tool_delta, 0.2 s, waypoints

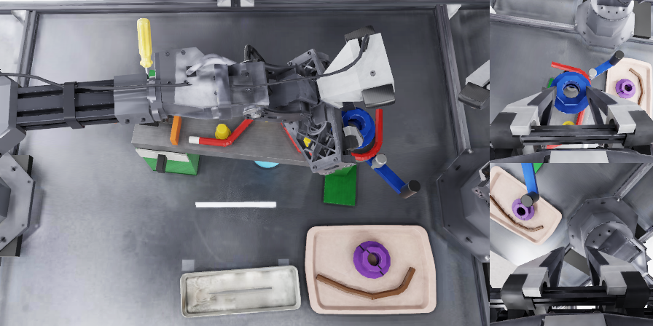R 329 554 147, 0 100 1, 76 -1 65, 28. L 147 562 226, 66 74 12, 17 0 -98, 40. Camera 794, -1 96 29, 100 1 0

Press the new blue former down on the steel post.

R500500500500500500501 L519500498501505500460
